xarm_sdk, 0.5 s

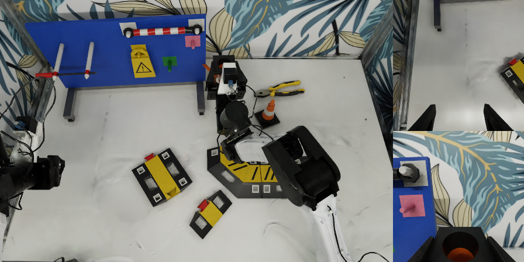R 555 -62 197, 97 3 23, 3 -100 -3, 62. L 252 356 218, 57 -1 -82, -1 -100 0, 57. Camera -10 -2 861, 48 2 -88, 1 -100 -2
right.set_servo_cartesian([555.2, -61.7, 196.5, -8.2, -76.3, -170.1])
right.set_gripper_position(579)
left.set_servo_cartesian([252.1, 356.4, 217.6, 179.7, -34.9, -0.4])
left.set_gripper_position(536)

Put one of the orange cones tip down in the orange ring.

right.set_servo_cartesian([555.5, -59.4, 155.2, -3.2, -77.7, -174.1])
right.set_gripper_position(474)
left.set_servo_cartesian([252.0, 356.2, 217.9, 179.7, -34.9, -0.4])
left.set_gripper_position(545)
